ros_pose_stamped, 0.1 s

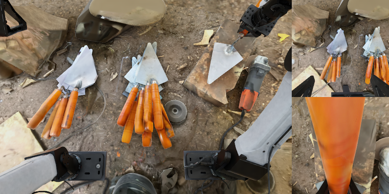R 472 -377 147, 24 1 -97, -54 -83 -14, 27. L 272 271 423, 44 -2 -90, 0 -100 2, 95. Camera 59 -4 667, 29 0 -96, -1 -100 0
right_pose: {position: {x: 0.4719, y: -0.3769, z: 0.1473}, orientation: {x: -0.949, y: 0.289, z: -0.116, w: 0.038}}
right_gripper: {position: 0.0266}
left_pose: {position: {x: 0.2716, y: 0.2711, z: 0.4230}, orientation: {x: 0.974, y: 0.003, z: 0.228, w: 0.011}}
left_gripper: {position: 0.0946}

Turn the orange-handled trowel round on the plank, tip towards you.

right_pose: {position: {x: 0.4739, y: -0.3781, z: 0.1506}, orientation: {x: -0.949, y: 0.288, z: -0.124, w: 0.036}}
right_gripper: {position: 0.0000}
left_pose: {position: {x: 0.2715, y: 0.2711, z: 0.4230}, orientation: {x: 0.974, y: 0.003, z: 0.228, w: 0.011}}
